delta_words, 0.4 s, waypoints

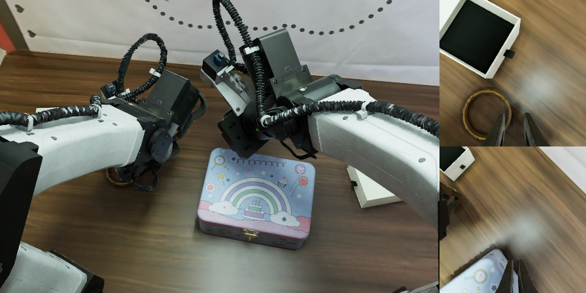R 21 601 373, -39 83 40, 72 0 69, 6. L -142 671 365, -27 87 42, 85 0 53, 21. Camera 708, 0 87 49, 100 0 0

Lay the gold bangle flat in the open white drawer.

R close 1 L left 2 down 23 near 5 tipnear 1 open 1
